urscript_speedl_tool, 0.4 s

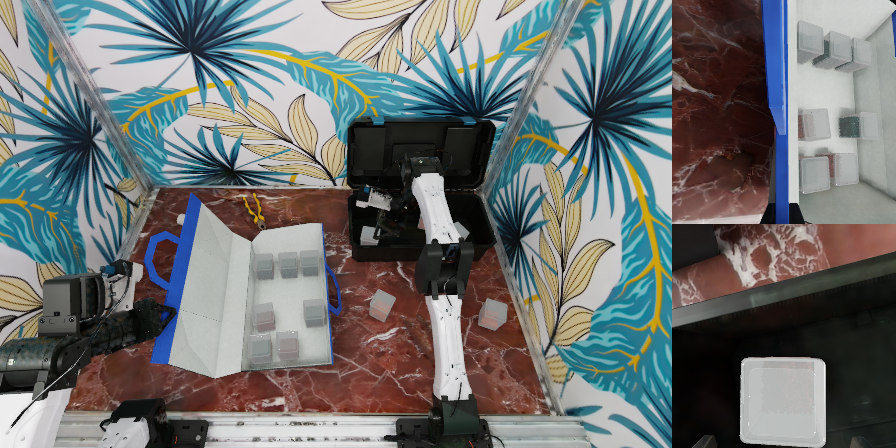R 128 784 610, -47 89 1, 21 10 97, 67. L -315 639 286, 34 73 60, 88 -47 7, 5. Camera 884, 1 78 62, 100 -1 0

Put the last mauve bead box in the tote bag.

speedl(in_tool([-0.012, 0.016, 0.059, 0.02, -0.01, 0.02]), a=5) # right
rq_move(69) # right
speedl(in_tool([0.000, 0.000, 0.000, 0.00, 0.00, 0.00]), a=5) # left
rq_move(255) # left
